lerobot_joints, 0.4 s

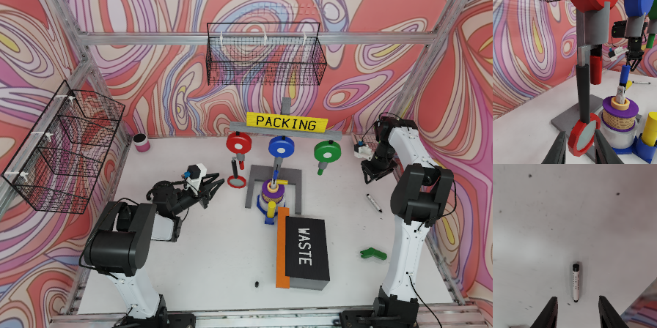R joints -11 135 124 -80 3 -31, 442 -397 82, -5 -5 -100, 36 -93 3, 37. L joints -5 103 32 72 49 0, 388 143 175, 59 -81 1, -81 -59 0, 26. Camera -114 67 872, 63 -1 -78, -2 -100 0
{"right_j1.pos": -10.7, "right_j2.pos": 135.2, "right_j3.pos": 123.7, "right_j4.pos": -80.4, "right_j5.pos": 3.4, "right_j6.pos": -31.3, "right_grip.pos": 38, "left_j1.pos": -5.4, "left_j2.pos": 103.2, "left_j3.pos": 31.7, "left_j4.pos": 72.1, "left_j5.pos": 48.8, "left_j6.pos": -0.4, "left_grip.pos": 26}

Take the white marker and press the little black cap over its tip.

{"right_j1.pos": -11.3, "right_j2.pos": 138.2, "right_j3.pos": 123.0, "right_j4.pos": -84.4, "right_j5.pos": 5.2, "right_j6.pos": -30.9, "right_grip.pos": 39, "left_j1.pos": -5.4, "left_j2.pos": 103.2, "left_j3.pos": 31.7, "left_j4.pos": 72.1, "left_j5.pos": 48.8, "left_j6.pos": -0.4, "left_grip.pos": 27}
